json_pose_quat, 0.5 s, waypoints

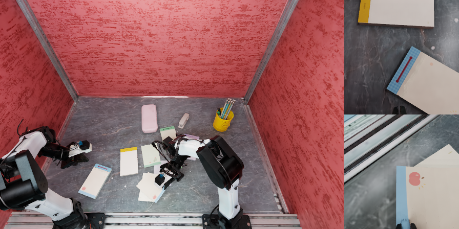R 145 -44 42, -56 39 -73, 61 79 -5, 8. L 239 325 108, 11 -58 -81, -97 -22 3, 0. Camera -118 -63 884, 63 -1 -77, 1 -100 2
{"right": {"position": [0.145, -0.044, 0.042], "rotation": [0.356, -0.309, -0.877, -0.097], "gripper": 0.008}, "left": {"position": [0.239, 0.325, 0.108], "rotation": [0.202, 0.747, -0.589, 0.234], "gripper": 0.000}}

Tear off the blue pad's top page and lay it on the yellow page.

{"right": {"position": [0.155, -0.044, 0.041], "rotation": [0.340, -0.302, -0.884, -0.109], "gripper": 0.000}, "left": {"position": [0.237, 0.328, 0.117], "rotation": [0.190, 0.745, -0.595, 0.233]}}
